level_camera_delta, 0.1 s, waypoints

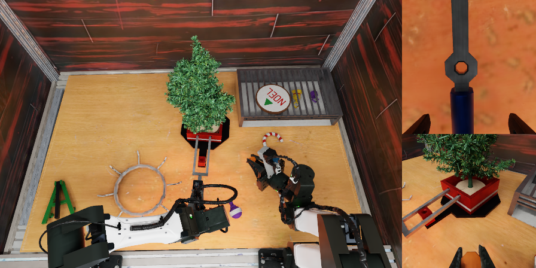R 151 815 323, -63 26 73, 76 1 65, 16. L -24 896 169, 7 92 38, 99 -4 -10, 72. Camera 924, -1 89 46, 100 2 0

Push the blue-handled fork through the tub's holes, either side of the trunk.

R500501500501500500484 L496502499499500503501
